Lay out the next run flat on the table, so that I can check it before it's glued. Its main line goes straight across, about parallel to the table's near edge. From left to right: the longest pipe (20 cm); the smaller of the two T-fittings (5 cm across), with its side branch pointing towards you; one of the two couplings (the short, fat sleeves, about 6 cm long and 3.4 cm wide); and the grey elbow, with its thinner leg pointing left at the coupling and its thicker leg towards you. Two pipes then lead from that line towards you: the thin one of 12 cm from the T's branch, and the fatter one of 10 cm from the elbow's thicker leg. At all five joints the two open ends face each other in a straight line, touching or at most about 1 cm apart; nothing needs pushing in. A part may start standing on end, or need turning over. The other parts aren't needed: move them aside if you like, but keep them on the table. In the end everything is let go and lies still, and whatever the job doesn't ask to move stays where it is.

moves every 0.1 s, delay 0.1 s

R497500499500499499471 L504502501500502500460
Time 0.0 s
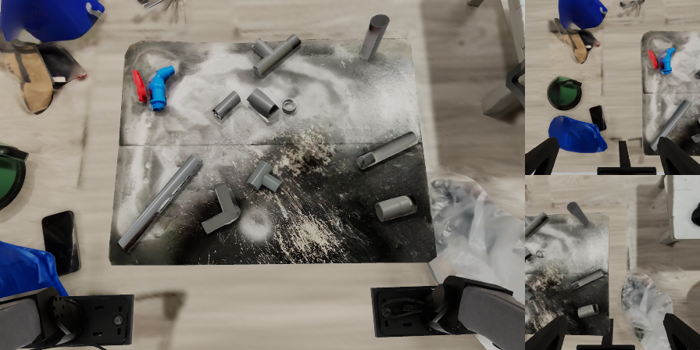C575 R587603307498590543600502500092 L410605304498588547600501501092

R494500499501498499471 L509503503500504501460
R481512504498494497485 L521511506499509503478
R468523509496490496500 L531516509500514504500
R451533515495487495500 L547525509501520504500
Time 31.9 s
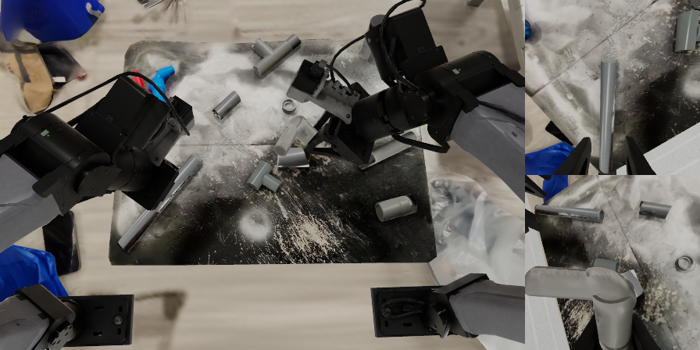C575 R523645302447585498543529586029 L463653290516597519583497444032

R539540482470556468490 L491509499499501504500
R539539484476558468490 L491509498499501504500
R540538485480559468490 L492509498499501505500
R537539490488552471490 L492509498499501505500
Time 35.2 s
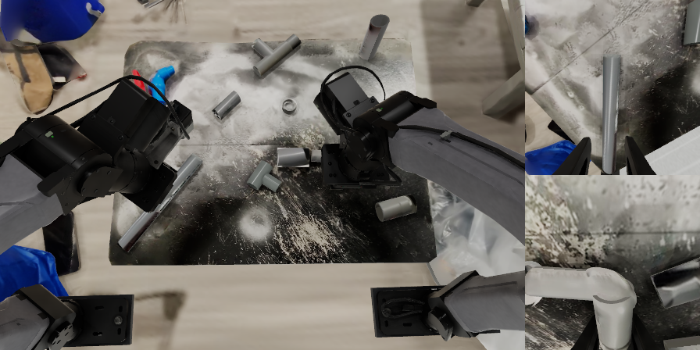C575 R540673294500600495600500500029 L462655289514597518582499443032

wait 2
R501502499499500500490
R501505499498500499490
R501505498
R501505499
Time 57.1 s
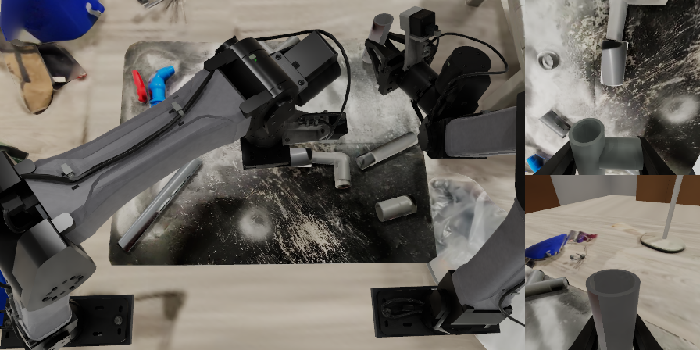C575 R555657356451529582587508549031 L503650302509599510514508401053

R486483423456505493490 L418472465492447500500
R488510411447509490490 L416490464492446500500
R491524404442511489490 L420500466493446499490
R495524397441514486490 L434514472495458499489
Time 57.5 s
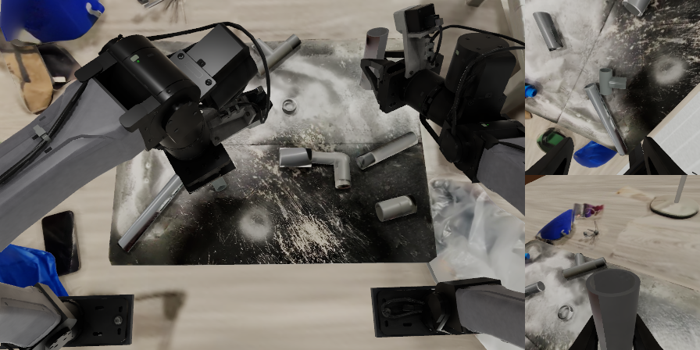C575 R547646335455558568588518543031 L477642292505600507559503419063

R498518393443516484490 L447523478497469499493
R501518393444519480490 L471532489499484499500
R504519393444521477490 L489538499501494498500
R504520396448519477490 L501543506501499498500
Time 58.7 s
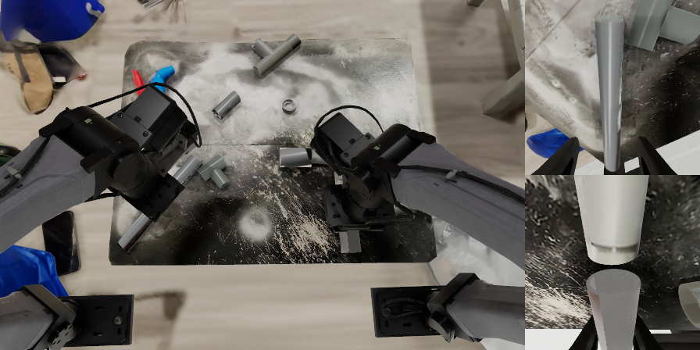C575 R540672275500598479600500501031 L459665285502600503580500441054

R494496518504500504490 L500504499
R495495514503499503490 L500504499
R496495512503499503490 L500504499
R502498503501500500490 L500504499
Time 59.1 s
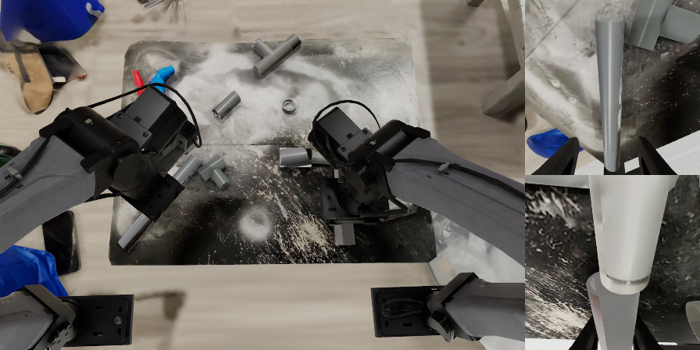C575 R539673278498598481600502500031 L459665285502600503580500441054

R507502496500501497490 L500504499
R507502495499501497490 L500504499
R508501496 L500504499
R508501496499501497490 L500502499
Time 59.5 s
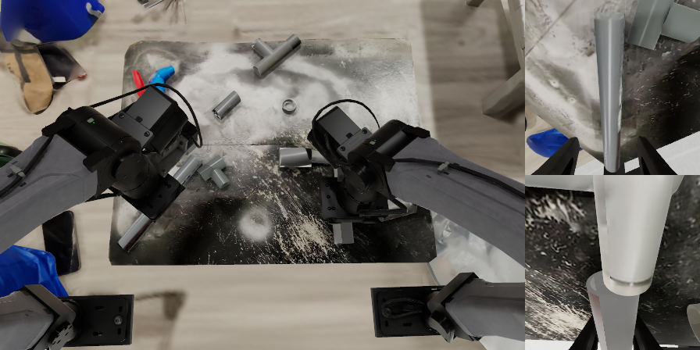C575 R538673278498598482600502500031 L458666285501600502580500441054

R508501496
R508501496
R508501496
R508501496
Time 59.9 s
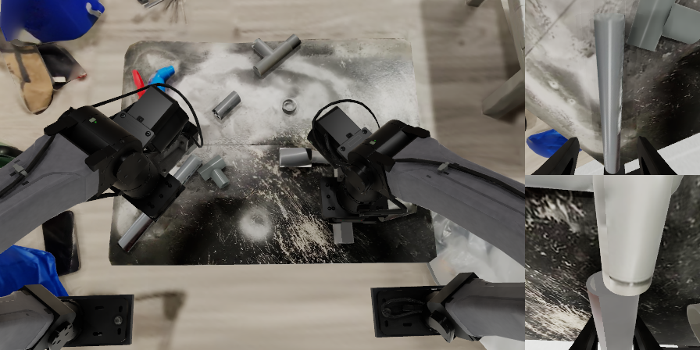C575 R538673278498598482600502500031 L459666285501600502580500441054

R508501496
R510496492 L501494502502495502500
R511490488 L502488504503491504500
R512488487 L510482507505475504500
R510486488 L518477509506461504500
R507488491 L526480510507446503500
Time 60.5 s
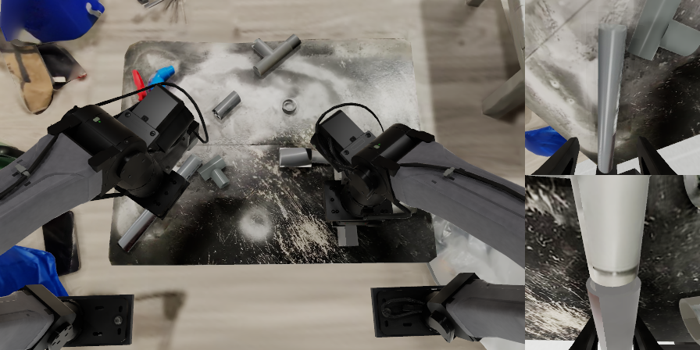C575 R540673277500598483600500500031 L462664286501600504587501450054

R505490492 L529485510507435503500
R502497495 L531490511508429503500
R499502499 L532492512509426502500
R499504500 L532495515511430500500
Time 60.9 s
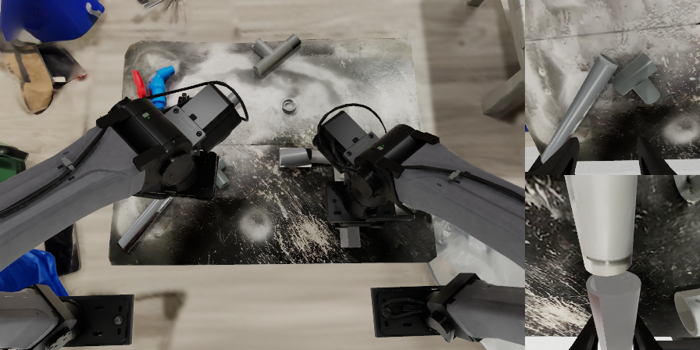C575 R541672276500598483600500500031 L474661289498600510600502503054

R498505500 L532498516512436499500
R497503502 L524502515511453500500
R496501503 L518504514510467501500
R496501503 L505504510508480502500
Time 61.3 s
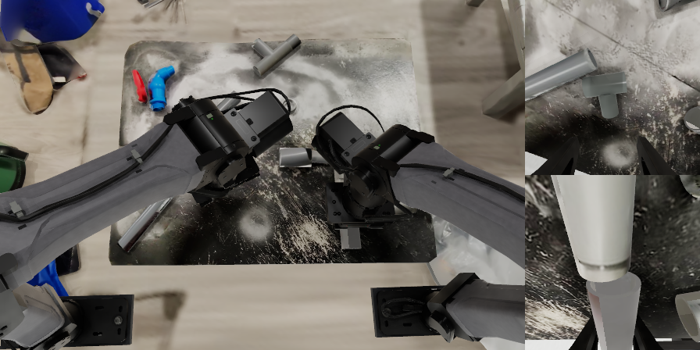C575 R541673276501598481600499500031 L485663292493599514585499553054

R496501503 L500503509507488503500
R496501503 L499499508506493502500
R496501503 L498499507505496503500
R496501503 L496501504502499503500
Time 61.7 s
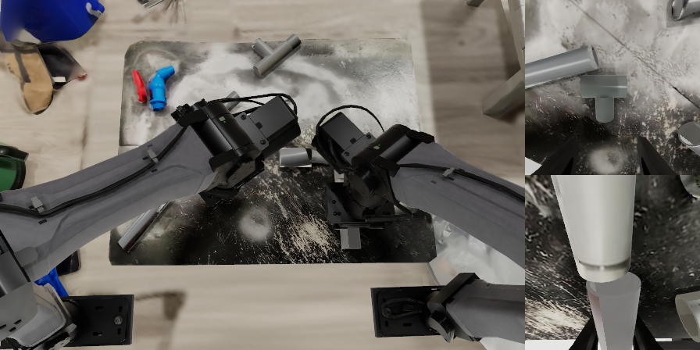C575 R541673276501598481600499500031 L486665293491598515577498563054

R496501503 L494504501499501503500
R496501503 L494504501
R496501503 L495504501
R496501503 L496503500
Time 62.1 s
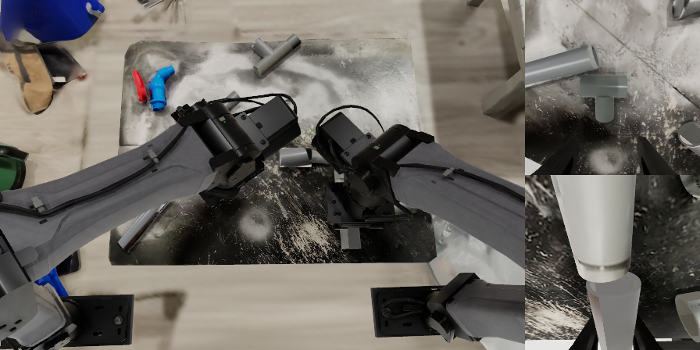C575 R541673276501598481600499500031 L486665293491598515577498563054

R496501503 L496503500
R496501503 L496503501
R496501503 L496502501
R496501503 L496502501
R496501503 L496502501
R496501503 L496502501
R496501503 L496502501
R496501503 L496502501
R496501503 L496500501
R496501503 L496499501
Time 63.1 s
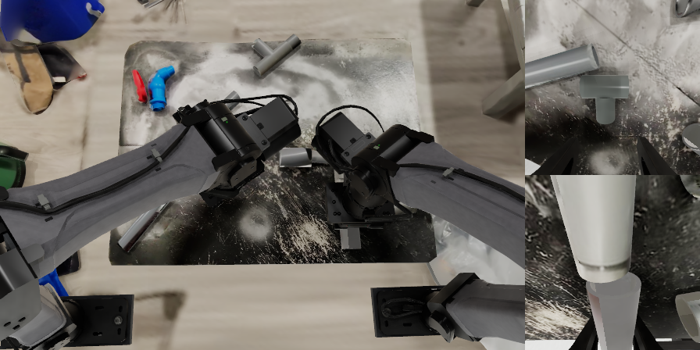C575 R541673276501598481600499500031 L486666292490599514578499563054

R496501503 L496499501
R496501503 L496499501
R496501503 L496499501
R496501503 L496499501
R496501503 L496499501
R496501503 L496499501
R496501503 L497499501
R496501503 L497499501
R496501503 L497499500
R496501503 L497499500
R496501503 L497499500
R496501503 L497499500
R491495504500500504490 L497500500
R486490506501500506490 L496502500501500502500
R485489507501500506490 L495507501
R484488508501500506490 L494513502501500502500
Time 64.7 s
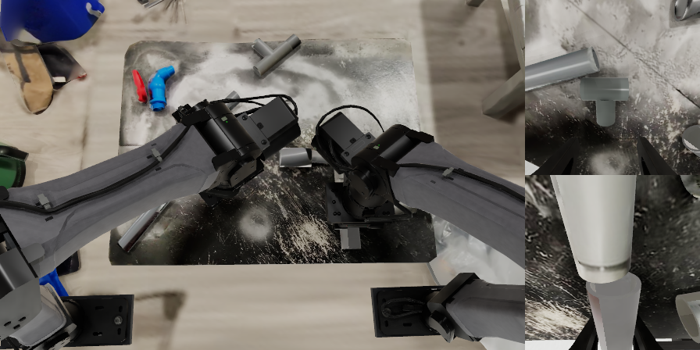C575 R541673276501598481600499499031 L486666293489598515578500562054

R485489507501500506490 L496520504
R488491505500500505490 L500525507
R495497500499500502490 L504525508502500498500
R501502498499500500490 L506522507502500497500
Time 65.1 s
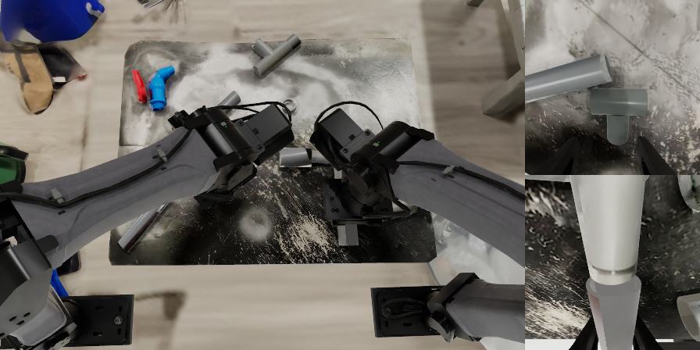C575 R540673277500598482600500499031 L482672292485598513578504563054

R500501498 L508514507503501496500
R499501498 L508508507503501496500
R498499499 L507504506502500496500
R497499500 L507503505502500497500
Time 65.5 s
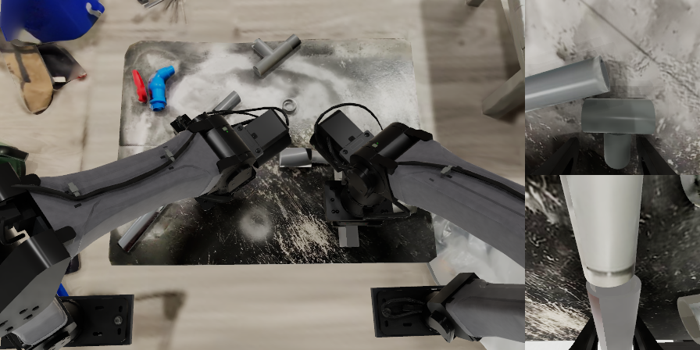C575 R541673277501598481600499499031 L482676293486598513578503562054

R498499499 L506503504502500497500
R498499499 L505503503
R498499499 L505503503
R498498499 L505502503
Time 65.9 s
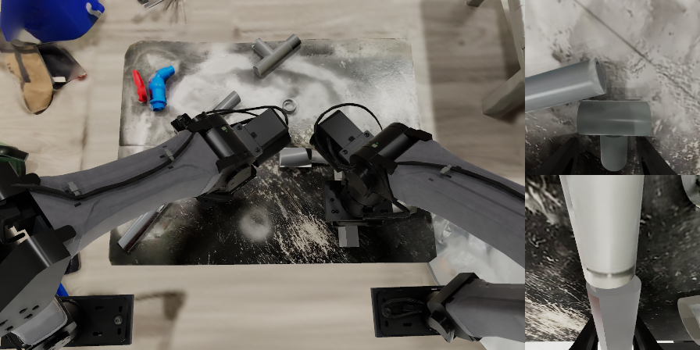C575 R541674277501598481600499499031 L482676293486598514578502562054

R498498499 L505501503
R498498499 L505501503
R498498500 L505501503
R498498499 L505501503
R498498500 L505501503
R498498500 L504501502
R498498500 L503501501
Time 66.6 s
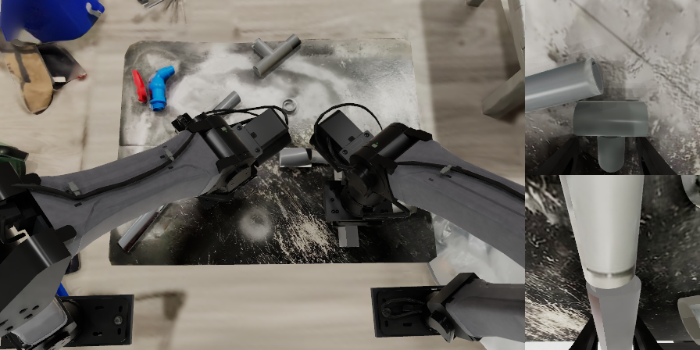C575 R541674277501598481600499499031 L483677294487598515578501562054

R498498500 L502501500
R498498500
R498498500
R498498500
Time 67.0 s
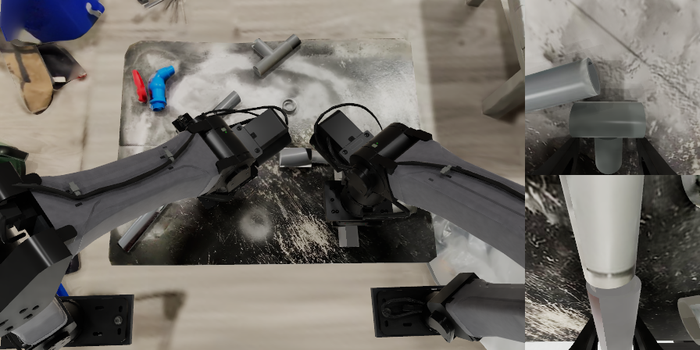C575 R541674277501598481600499499031 L483677294488598515578500562054

R498498500
R499498500
R499498500
R499498500
R498498500
R498498500
R499499500
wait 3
R499499500500500500532
R499499500500500500532
R499499500500500500527
hold
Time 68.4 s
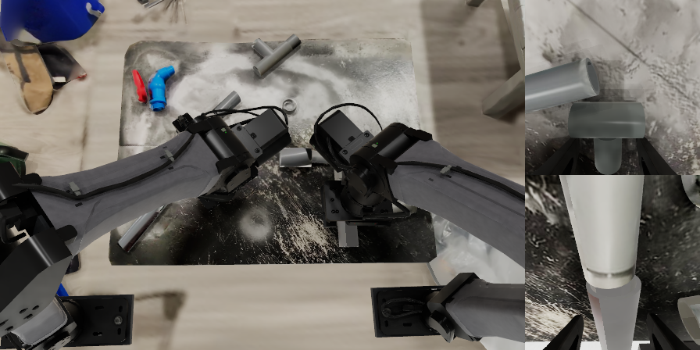C575 R541674277501598481600499499061 L483677294488598515578500562054

hold
hold
L501499501499500500460
L501499501500500500460
R497489503501499502500 L501499500500500500465
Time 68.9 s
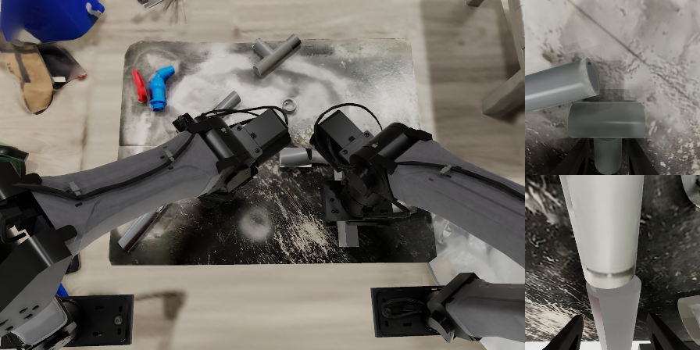C575 R541674277501598481600499499061 L483677294488598515578500562029

R495479506503499503500 L501500500499500500479
R499470509503504502500 L501500500499500500479
R506464508502509501500 L501499500499500500479
R520461515502525498500 L504487501501501498490
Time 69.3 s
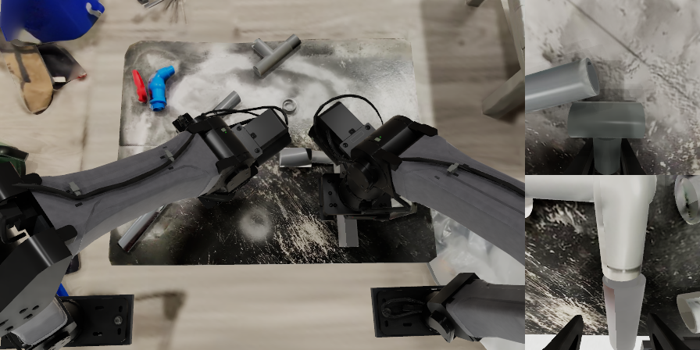C575 R539669280498599485600502498061 L483677294488598515578500562022

R531461523501540496500 L507474503502501497490
R543472534500554493495 L514465502502508497490
R549484540499561491495 L520457501502514497490
R552496548501563492500 L526463499500526499490
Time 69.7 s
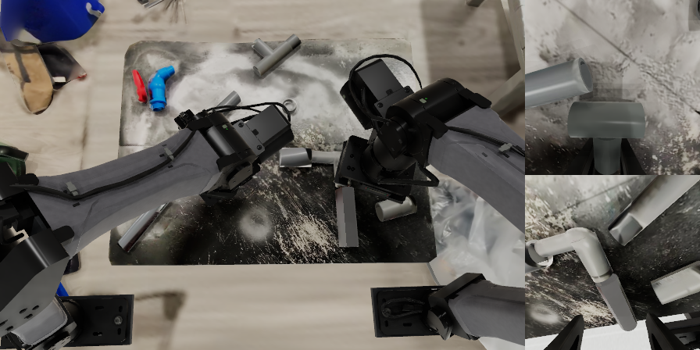C575 R545658290493599490592503460058 L486674296490598517579498561022

R552504554504563494500 L530472496498537503490
R546508549506550495500 L537484499499543503490
R539510548508538496500 L542496503501545502490
R527514532506520497500 L529516498499538504490
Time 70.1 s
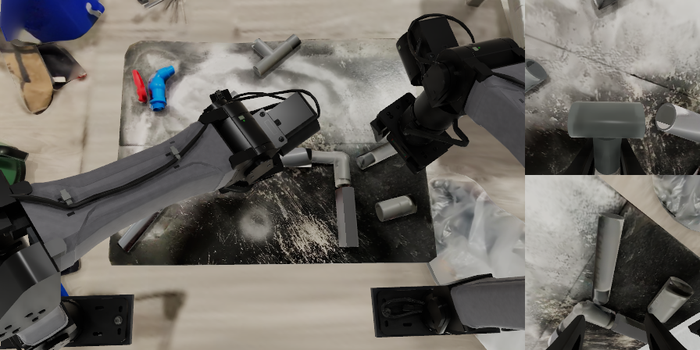C575 R559659303493600494554499416057 L497666298498598521594495533022

R519518517503509497500 L518527495498530504490
R512513508502502497500 L515524498499519502490
R510511503501501497500 L513521499500510500490
R510510501500501497500 L514510501500505499490
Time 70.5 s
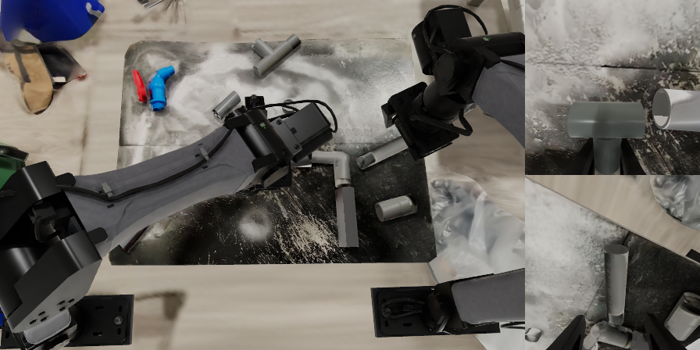C575 R563662309493600498544501410057 L500673297497598519600501507022

R510509501500501496500 L515500501501502498490
R507508500500501496500 L514496502
R505508500500502497500 L514494502501501497490
R504508500499502497500 L510499504501501497490
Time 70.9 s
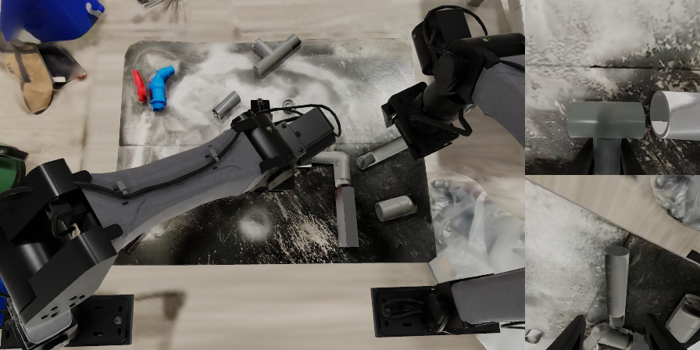C575 R563662309493600498544502410057 L502675297497598519600502505022

R506508499499502497500 L506505505500502498490
R506508499499502497500 L505505504
R506507500500501497500 L505505503
R506507500500501497500 L505504501
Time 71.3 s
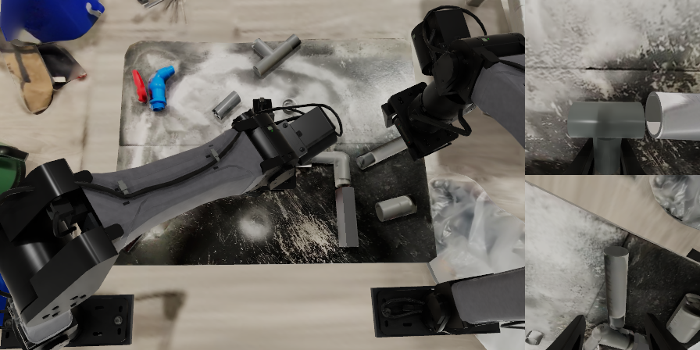C575 R563662309493600498542501409057 L502675297498598520600501504022

R506507500500501497500 L504504501
R506507500500501497500 L504504500
R506507500500501497500 L504504500
R506507500500501497500 L504504500
R506507500500501497500 L504504500
R505506500 L504504500
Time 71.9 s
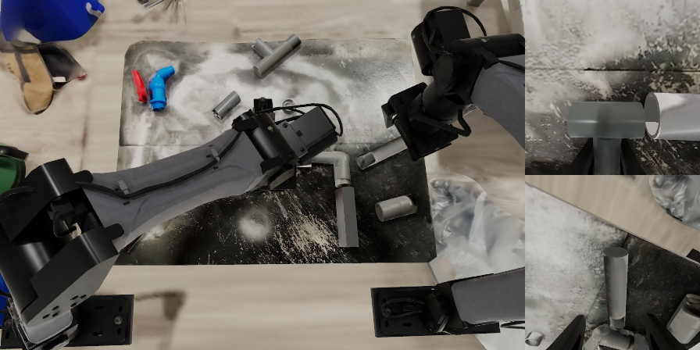C575 R563663309493600498542501409057 L503675297498598520600501504022

R504504500 L503503500
R503503500 L503501501
R502502500 L502500501
R502502500 L502499501
